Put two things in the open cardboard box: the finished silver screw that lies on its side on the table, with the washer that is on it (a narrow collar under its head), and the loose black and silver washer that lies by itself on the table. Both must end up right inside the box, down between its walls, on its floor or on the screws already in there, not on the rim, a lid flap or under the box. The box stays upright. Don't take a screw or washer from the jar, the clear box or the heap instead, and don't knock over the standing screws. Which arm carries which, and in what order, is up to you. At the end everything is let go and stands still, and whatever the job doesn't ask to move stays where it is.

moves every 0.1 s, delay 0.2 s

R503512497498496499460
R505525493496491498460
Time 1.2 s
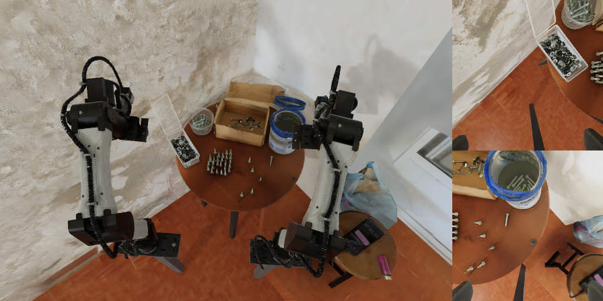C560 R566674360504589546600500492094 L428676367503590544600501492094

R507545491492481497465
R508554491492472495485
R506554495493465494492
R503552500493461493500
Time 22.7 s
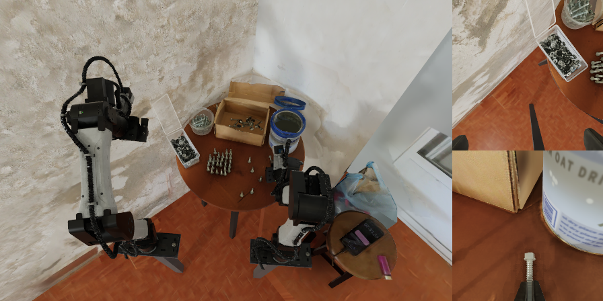C560 R549742377486555583599501516004 L428676367503590544600501492094

R458453520484501501500
R448468529476505502500
R449488538468511502500
R454502542463515501500
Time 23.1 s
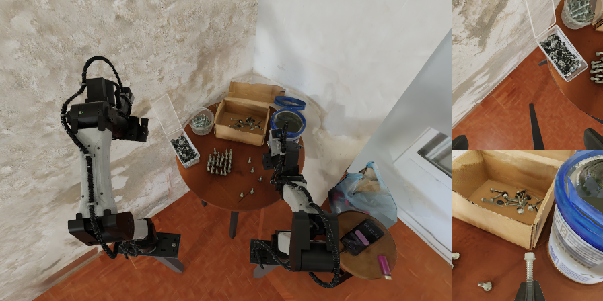C560 R540718382483555582598501519004 L428676367503590544600501492094

R460510548462517501500
R462513549463517500500
R469517543467514500500
R475522535470512500500
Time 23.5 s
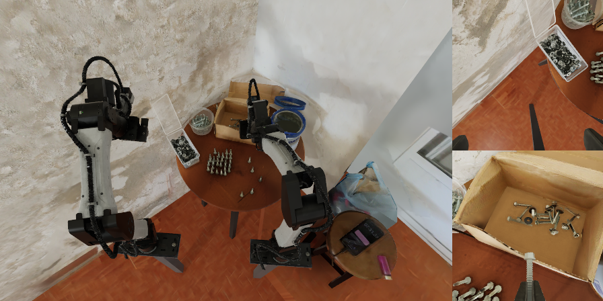C560 R521712402487578562599508511004 L428676367503590544600501492094

R484525522475509499500
R488526516480507499500
R492525505484505499500
R493522501488503500500
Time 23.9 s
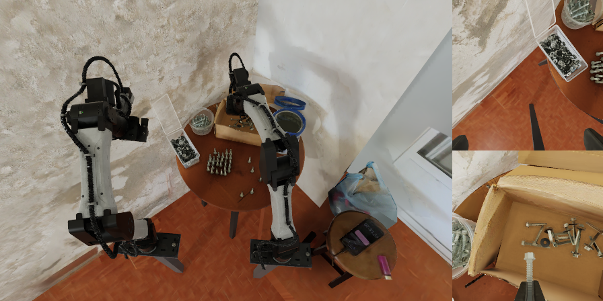C560 R512714419492590543599510498004 L428676367503590544600501492094

R496518497492502500500
R496514498495501501500
R496512500497500501500
R495511502
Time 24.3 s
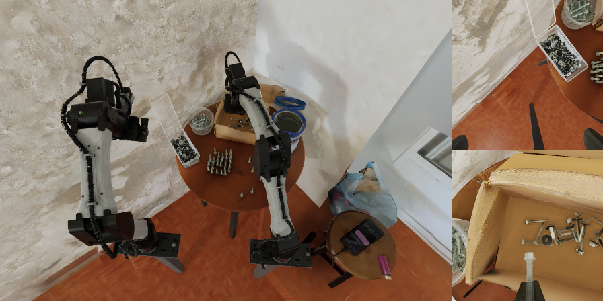C560 R511717420494594535599508494004 L428676367503590544600501492094

R494510504
R494510505
R494510505
R495507503
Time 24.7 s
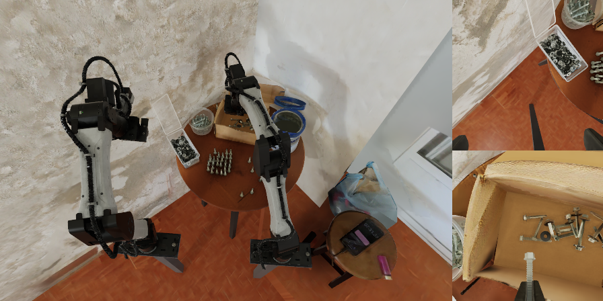C560 R511718420495594533599508494004 L428676367503590544600501492094

R496502503
R497498503
R498498504
R499498504
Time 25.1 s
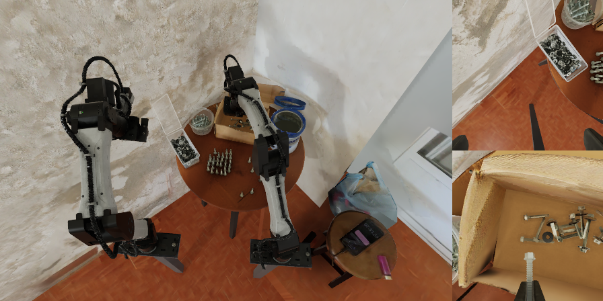C560 R511720420494595531599508493004 L428676367503590544600501492094

R499498504
R499498503
R500499502
hold
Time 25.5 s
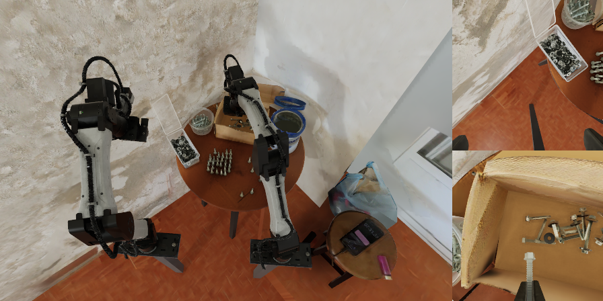C560 R510720420494595532599509494004 L428676367503590544600501492094

hold
hold
hold
hold
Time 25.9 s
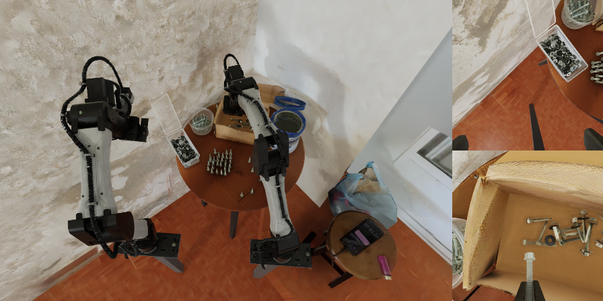C560 R510720421493594533599509494004 L428676367503590544600501492094

R501515502499500500500
R502531505498500500500
R503546507497500499500
R505556507495500499500
R505551506495500499500
R504541505497500499500
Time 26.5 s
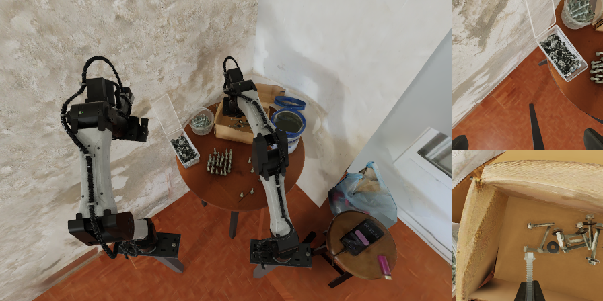C560 R509726422493594533599510494004 L428676367503590544600501492094

R505526503
R505517502
R506513500
R507513498497500499500
